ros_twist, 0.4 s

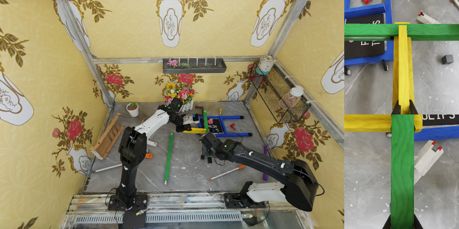R 249 -142 126, 54 1 -84, -6 -100 -4, 20. L 360 -39 167, 0 -67 -74, -99 7 -7, 10. Camera -140 64 889, 65 0 -76, -1 -100 -1

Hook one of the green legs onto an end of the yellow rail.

right_twist: {linear: {x: -0.001, y: 0.000, z: -0.001}, angular: {x: 0.00, y: 0.00, z: 0.00}}
right_gripper: {position: 0.000}
left_twist: {linear: {x: -0.002, y: -0.002, z: 0.000}, angular: {x: 0.00, y: 0.00, z: -0.01}}
left_gripper: {position: 0.000}
